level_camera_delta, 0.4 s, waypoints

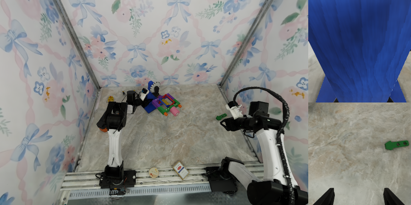R 425 644 370, -16 82 54, 96 0 29, 63. L -32 788 668, 75 29 60, 62 0 -78, 40. Camera 859, 1 78 62, 100 -1 0

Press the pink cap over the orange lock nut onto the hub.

R504507507496506500491 L495500501501501499526
